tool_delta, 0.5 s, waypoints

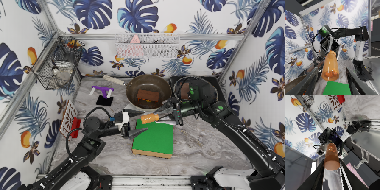R 65 518 305, -96 20 -18, 27 82 -50, 34. L 7 535 295, 97 -19 15, 18 20 -96, 65. Camera 902, 1 78 62, 100 -1 0

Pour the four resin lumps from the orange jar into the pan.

R501500500500500500466 L498496511502500500501
